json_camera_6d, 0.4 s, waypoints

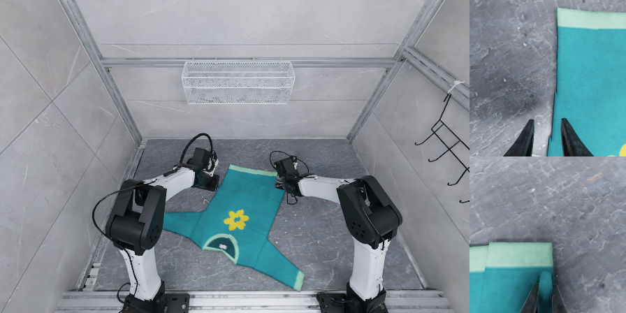R 234 112 921, 17 4 99, 96 21 -17, 11. L -91 121 881, 27 29 92, 94 13 -32, 30. Camera 799, 0 -64 -77
{"right": {"position": [0.234, 0.112, 0.921], "rotation": [0.210, -0.978, 0.001, 0.963, 0.207, -0.171], "gripper": 0.011}, "left": {"position": [-0.091, 0.121, 0.881], "rotation": [0.208, -0.949, 0.237, 0.940, 0.128, -0.315], "gripper": 0.030}}

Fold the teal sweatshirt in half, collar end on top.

{"right": {"position": [0.234, 0.112, 0.922], "rotation": [0.209, -0.978, 0.000, 0.964, 0.206, -0.169], "gripper": 0.000}, "left": {"position": [-0.037, 0.054, 0.928], "rotation": [0.225, -0.974, 0.005, 0.958, 0.221, -0.186], "gripper": 0.030}}
